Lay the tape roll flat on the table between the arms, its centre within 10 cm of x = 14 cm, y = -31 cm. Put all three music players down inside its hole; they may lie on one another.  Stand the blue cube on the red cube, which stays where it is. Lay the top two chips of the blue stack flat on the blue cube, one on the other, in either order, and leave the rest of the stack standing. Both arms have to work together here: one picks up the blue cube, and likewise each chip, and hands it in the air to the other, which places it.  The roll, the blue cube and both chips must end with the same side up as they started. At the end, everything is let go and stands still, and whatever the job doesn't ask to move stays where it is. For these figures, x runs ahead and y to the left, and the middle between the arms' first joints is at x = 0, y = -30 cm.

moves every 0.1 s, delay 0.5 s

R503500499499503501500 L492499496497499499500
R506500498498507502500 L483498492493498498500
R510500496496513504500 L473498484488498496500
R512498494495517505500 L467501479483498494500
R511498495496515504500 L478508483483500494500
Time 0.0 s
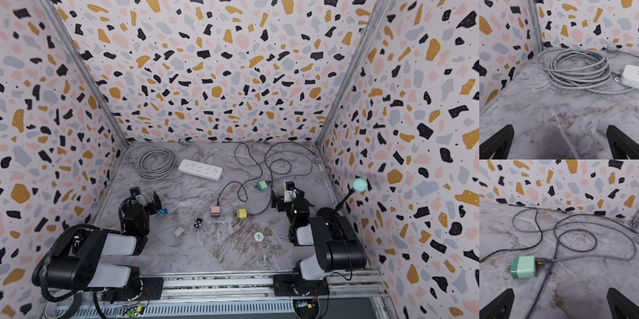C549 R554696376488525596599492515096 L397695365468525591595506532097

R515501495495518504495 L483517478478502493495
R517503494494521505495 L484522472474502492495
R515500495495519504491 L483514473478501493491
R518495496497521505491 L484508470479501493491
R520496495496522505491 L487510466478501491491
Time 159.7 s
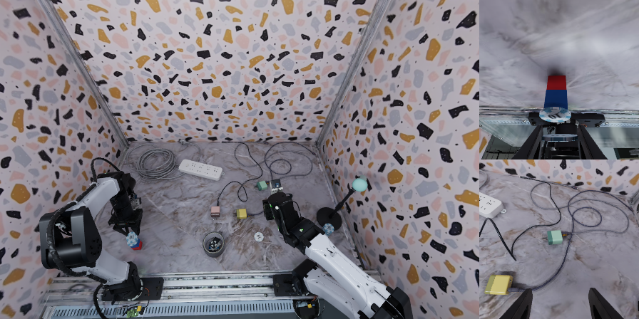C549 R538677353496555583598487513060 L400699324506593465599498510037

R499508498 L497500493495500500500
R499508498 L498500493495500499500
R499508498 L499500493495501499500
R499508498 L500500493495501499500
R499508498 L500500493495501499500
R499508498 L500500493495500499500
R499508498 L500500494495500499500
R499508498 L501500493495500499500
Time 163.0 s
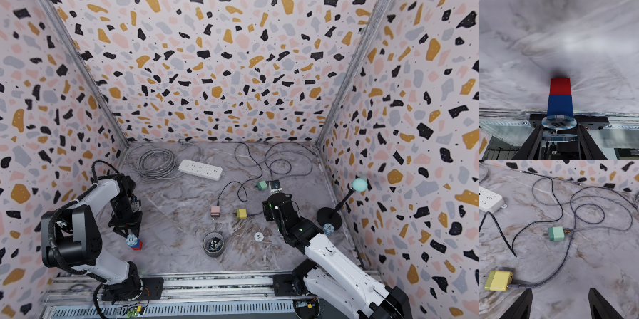C549 R537679353495557582598487515060 L399702322505593463599498510037

L500502498
L500502498
L500502498
L500502498
L500501498
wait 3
L500500499
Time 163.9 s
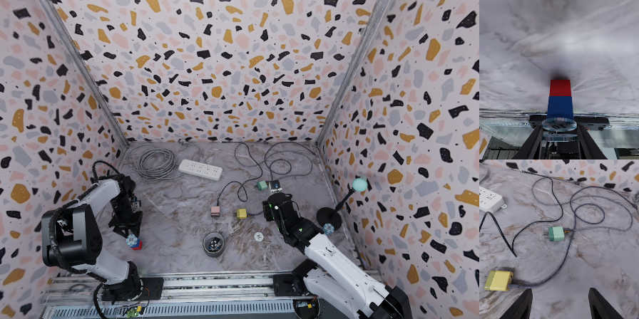C549 R537679353495557582598487515060 L399703322505593462599498510037

L500500500
L500500500500500500529
L500499500500500500529
L500499500500500500518
hold
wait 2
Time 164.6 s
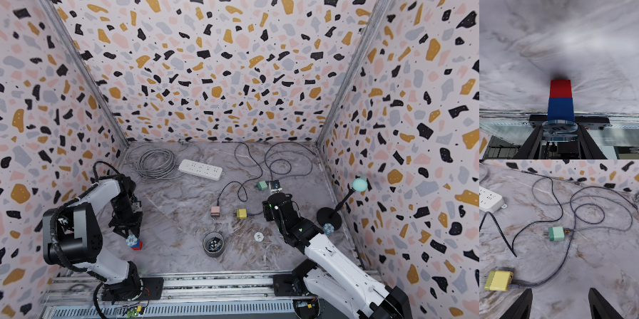C549 R537679353495557582598487515060 L398703322506592461599498510042

L500491506
L499482512
L498471523505500501500
L498464529510500501500
L500469524511500501500
L501476518511500500500
L503485508507500500500
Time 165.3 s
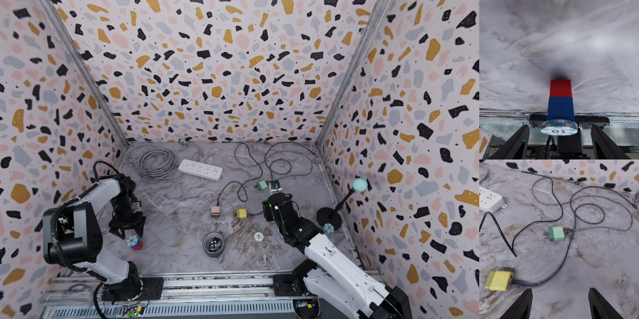C549 R537679353495557582598487515060 L398702323506592461599498510065

L503489504505500500500
L503492503504500500500
L503493503504500500500
L503493504504500500500
L503493504504500500500
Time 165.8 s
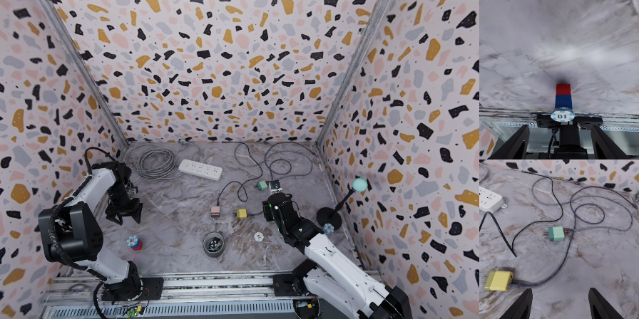C549 R537679353495557582598487515060 L396693333504596472599499510065

L503493504504500500500
L503493503504500500500
L503493503504500500500
L503494503503500500500
L503495503
L503496503
L503496503
L503496503
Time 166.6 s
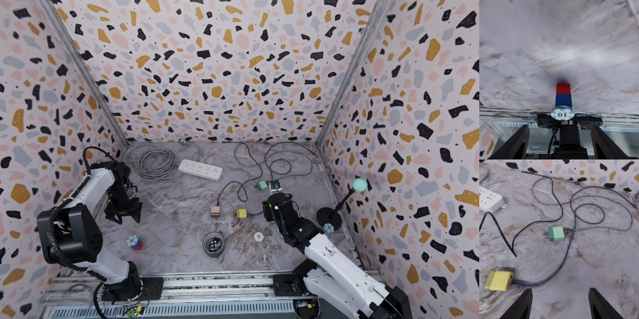C549 R537679353495557582598487515060 L396692333504596473599499510065

L503496503
L503496503
L503497503
L503497503
L502498502
L501498502
L501498501
L501498501
L501498501
L501498501
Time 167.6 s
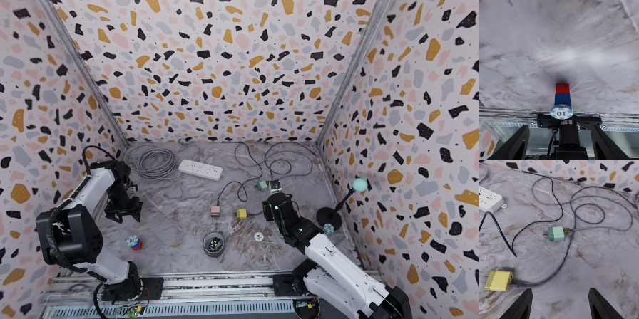C549 R537679353495557582598487515060 L397691333504597474600499510065

L501498501
L501499501
hold
hold
hold
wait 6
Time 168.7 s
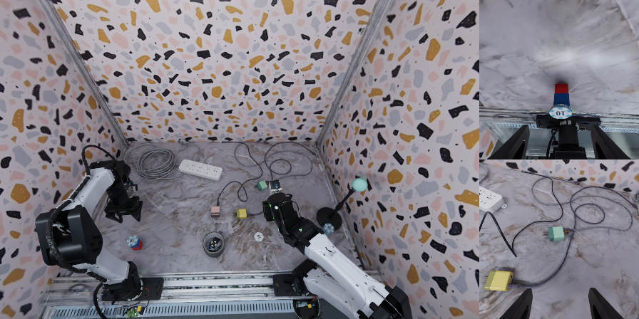C549 R537679353495557582598487515060 L397691333504597475599499510065

hold
hold
hold
hold
hold
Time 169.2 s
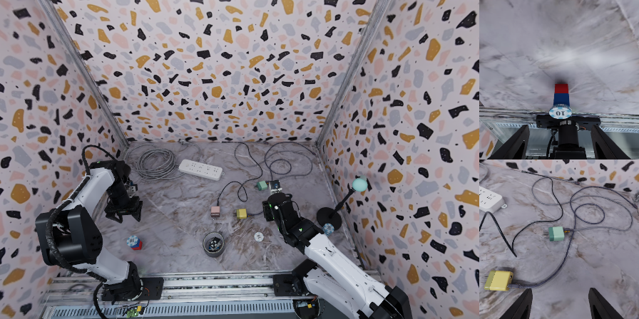C549 R537679353495557582598487515060 L397691333504597475599499510065

done
